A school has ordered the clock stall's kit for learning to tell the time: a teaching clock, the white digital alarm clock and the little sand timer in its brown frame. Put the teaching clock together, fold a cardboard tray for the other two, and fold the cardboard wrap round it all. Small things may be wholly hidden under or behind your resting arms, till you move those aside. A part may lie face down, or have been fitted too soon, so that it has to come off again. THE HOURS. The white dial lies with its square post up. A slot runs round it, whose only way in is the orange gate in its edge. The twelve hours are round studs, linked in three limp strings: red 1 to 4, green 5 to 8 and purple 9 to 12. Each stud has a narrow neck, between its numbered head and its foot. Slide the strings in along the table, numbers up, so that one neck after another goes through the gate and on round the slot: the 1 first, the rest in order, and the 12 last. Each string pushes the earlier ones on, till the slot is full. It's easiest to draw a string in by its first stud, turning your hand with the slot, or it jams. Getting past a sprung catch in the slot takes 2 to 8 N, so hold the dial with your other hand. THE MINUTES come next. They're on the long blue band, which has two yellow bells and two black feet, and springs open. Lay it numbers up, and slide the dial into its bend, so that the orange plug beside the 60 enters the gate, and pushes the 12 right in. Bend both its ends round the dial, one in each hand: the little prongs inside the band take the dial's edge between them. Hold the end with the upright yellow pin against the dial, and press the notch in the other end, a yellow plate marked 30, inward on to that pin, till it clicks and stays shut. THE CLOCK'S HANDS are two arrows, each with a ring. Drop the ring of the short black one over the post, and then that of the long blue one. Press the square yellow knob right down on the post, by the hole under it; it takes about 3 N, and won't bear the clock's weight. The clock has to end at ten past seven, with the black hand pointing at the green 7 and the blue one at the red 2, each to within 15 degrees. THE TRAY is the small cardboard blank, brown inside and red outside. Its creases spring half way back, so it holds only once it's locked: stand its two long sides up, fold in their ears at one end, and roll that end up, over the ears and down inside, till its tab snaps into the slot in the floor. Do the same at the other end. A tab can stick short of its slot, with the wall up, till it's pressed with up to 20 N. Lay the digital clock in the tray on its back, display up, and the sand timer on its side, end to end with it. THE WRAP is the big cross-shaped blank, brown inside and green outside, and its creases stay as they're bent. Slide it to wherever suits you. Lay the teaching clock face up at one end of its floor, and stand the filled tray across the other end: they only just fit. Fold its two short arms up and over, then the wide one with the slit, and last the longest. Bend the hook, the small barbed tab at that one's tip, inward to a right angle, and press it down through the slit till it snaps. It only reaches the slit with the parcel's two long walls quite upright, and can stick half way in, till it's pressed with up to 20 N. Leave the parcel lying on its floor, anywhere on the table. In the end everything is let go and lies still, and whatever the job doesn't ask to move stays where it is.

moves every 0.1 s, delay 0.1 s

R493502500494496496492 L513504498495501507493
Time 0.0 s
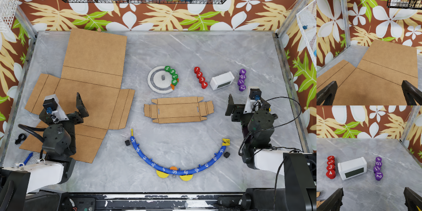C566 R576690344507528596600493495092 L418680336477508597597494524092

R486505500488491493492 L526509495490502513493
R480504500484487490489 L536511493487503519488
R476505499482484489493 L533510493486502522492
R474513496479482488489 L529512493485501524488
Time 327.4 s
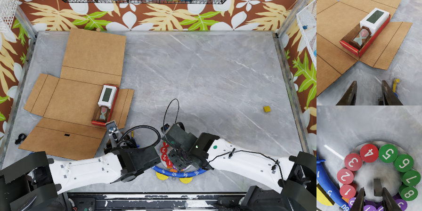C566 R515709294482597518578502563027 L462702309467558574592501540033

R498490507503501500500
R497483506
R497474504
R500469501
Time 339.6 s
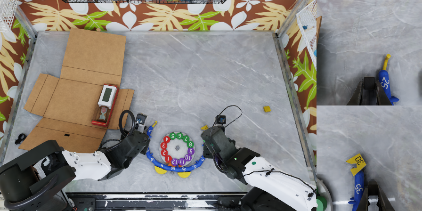C566 R548710309499583556600500501015 L486712319534561571590501456015

R475498511500474500490 L542498496502536498490
R473497511501474501490 L542498495503536497490
R473497510501474501490 L541498494503536497490
R479499505500480501490 L534497492503529497490
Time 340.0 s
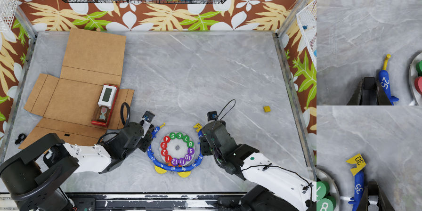C566 R543710312489583555598500521015 L493712320551562560575501434015

R480498504500481501490 L532497491503527497490
R481498503500483501490 L530497490503525497490
R482499503500483501490 L529497492503524497490
R485498503500487501490 L524497493503520497490
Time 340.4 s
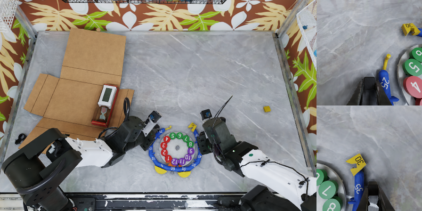C566 R539710313481583553594500534015 L498712320561562550563501422015

R487498502500488501490 L523497492502519497490
R487498502500488501490 L523498492502519496490
R486498502500487500490 L524498493502520496490
R485498503500487500490 L525498492502521496490
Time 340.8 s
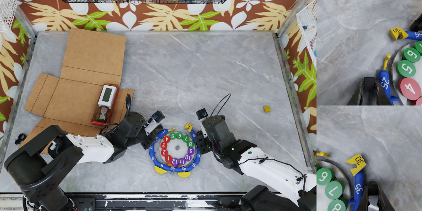C566 R537710314477583551591500542015 L500712319566562542553501415015

R487498502500489500490 L522498491502518496490
R491498501500492500490 L518498491502514496490
R494498500500494500490 L516498491502511496490
R495498500500496500490 L514498493502509496490
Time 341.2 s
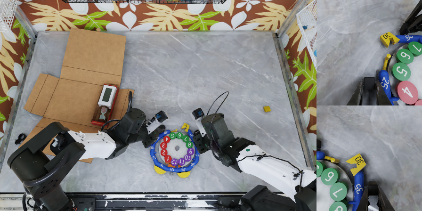C566 R535710315473583549588500548015 L502712319569562537547501412015

R495498500500496501490 L514498493502509496490
R496499500500497501490 L514498493502509496490
R497499500 L513497494502507496490
R498499500 L510497495502506496490
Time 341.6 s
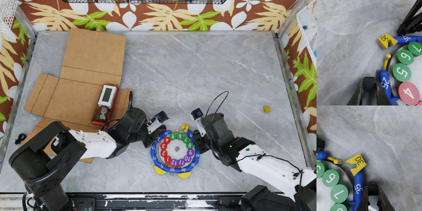C566 R534710314472583549586499550015 L503712319571561535544501410015

R498499501 L509497496502504497490
R499499501 L507497496501504497490
L506497496501503498490
L505498496501503499490
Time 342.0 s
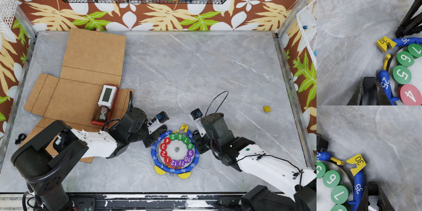C566 R534710314472583548586500551015 L504712319572560535543501410015

L504498497
R499499501 L504498497
L503498497
L503498497
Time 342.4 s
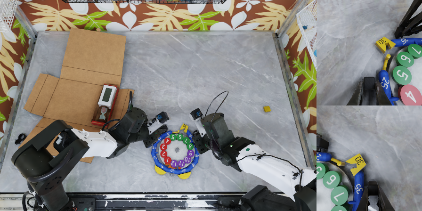C566 R534710314472583548586500551015 L505712318573559533541501409015

L502498499
L500498501
L499498502
L499498503
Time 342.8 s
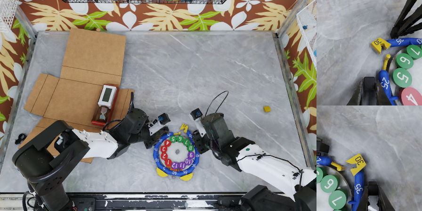C566 R534710314472583548586500551015 L505712317574559532539501408015

L499498503
L499498503
L499498503
L499498503
L499498503
L499498503
R498499500500496500490 L499498503
R498499500500491500490 L499498503
R496499500500486500490 L499499503
R495499499500483500490 L499499502
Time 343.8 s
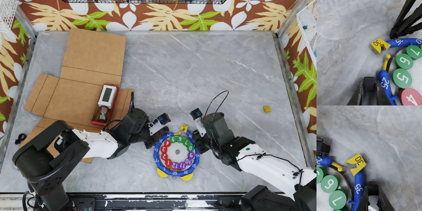C566 R533710314469583546584501555015 L506712317574559532539501408015

R494499499500481500490 L499499502
R494499500501480500490 L498499502
R494499499501481500490 L498499502
R494499499501482500490 L499499502
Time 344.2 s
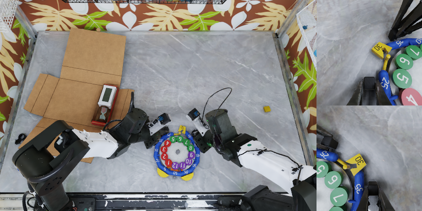C566 R532710315462583541574501567015 L506712317574559532539501408015

R494499498501485499490 L499499502
R494499497501486499490 L499499502
R493499494501490499490 L499499503
R492499491500492499490 L500499504
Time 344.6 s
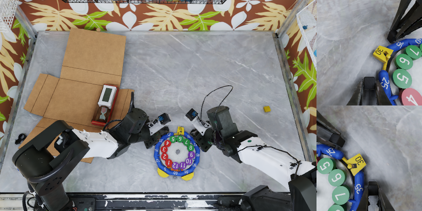C566 R531710315458583537567501574015 L506712317574559532539501408015

R493499490500494499490 L501499505
R492499489500494499490 L502499506
R492499487500495499490 L503499507
R493499487500496499490 L505499507
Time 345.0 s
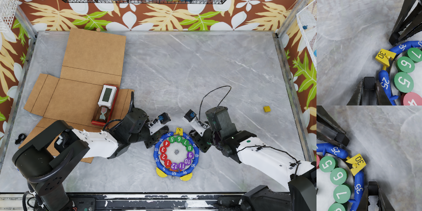C566 R530710314458583537567501575015 L505712318573560533540501408015

R494499487500495499490 L505499507
R494499488501494500490 L505499507
R494499488501493500490 L505499507
R494499488501492500490 L505499506
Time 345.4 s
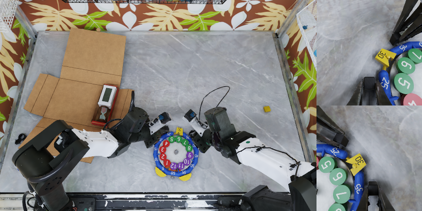C566 R530710314459583538569501572015 L506712318573560532540501408015

R495499491501492500490 L504499504
R497499493501492500490 L502499503
R497499495501492500490 L501499502
R499499498501492500490 L500499501
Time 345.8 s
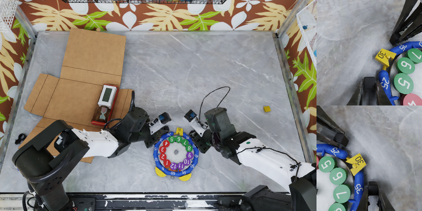C566 R530710314459583538569501573015 L506712318573560532539501408015

R500499500501492500490 L499499499
R500499500500493500490 L498500499
R499499500500494500490 L498500500
R499499499500496500490 L498500500
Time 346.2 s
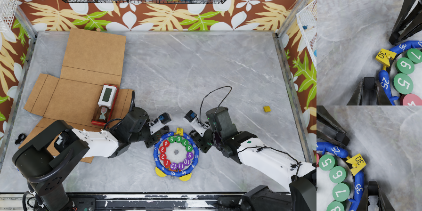C566 R531710314458583537566500575015 L506712318573560532539502408015

R499499499500496500490 L498500500
R499499499500496500490 L498500500
R499499499500497500490 L498500500
L497500500
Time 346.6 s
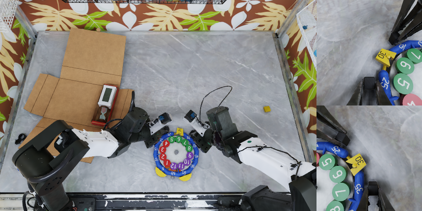C566 R530710314457583536564500576015 L506712318574559532539502408015

L498500500
hold
hold
hold
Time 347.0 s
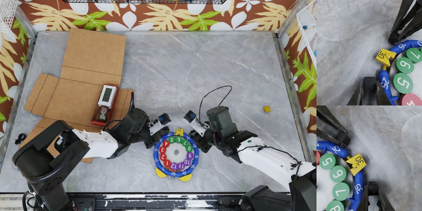C566 R530710314457583536563500577015 L506712317574559532539501408015

hold
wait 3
R500499501 L501499501
R500499501500500500514 L501499501500500500514
R500500501500500500510 L501499501500500500511
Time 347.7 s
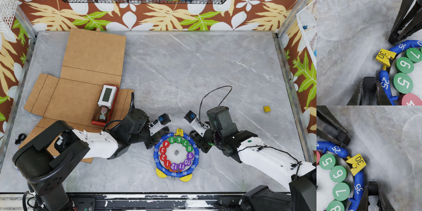C566 R530710313455583534563502578020 L506712318574559533540501408021

R500500501500500500509 L501499500500500500509
R505502504502502497500 L501501498
R506502504502502496500 L500503498
R506502504502502496500 L500504498
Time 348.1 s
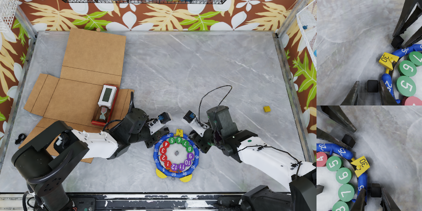C566 R529709313453582533562504579025 L506711318574558534541502409026

R506502504502502496500 L500504497
R505502504502502497500 L500504497
R506496502501501497500 L496500496
R505489500 L494494495
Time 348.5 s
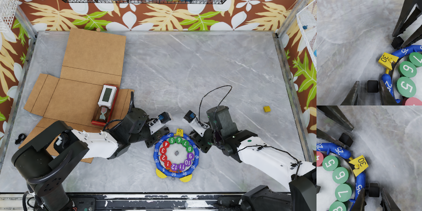C566 R530710313456583534563502578025 L506711318574558534541502409026

R506479497 L490486493
R507471496 L487480491
R506470496 L488482491498501502500
R505474496 L488489491496501503500
